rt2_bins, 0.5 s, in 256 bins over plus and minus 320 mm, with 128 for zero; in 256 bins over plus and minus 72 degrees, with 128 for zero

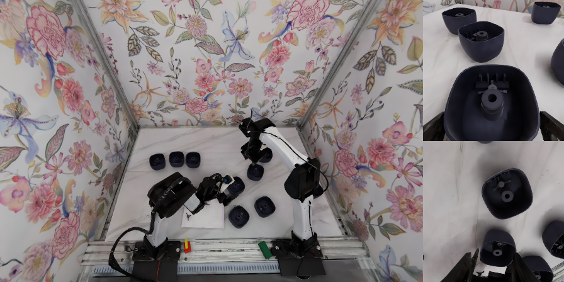R 363 -130 161, 1 -2 -100, -76 -64 1, 46. L 273 -36 42, 39 -84 -38, -90 -43 1, 96. Camera -126 75 910, 64 -1 -77, -2 -100 0

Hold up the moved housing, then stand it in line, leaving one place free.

0 128 128 128 128 128 128 134 128 128 128 128 128 128 26
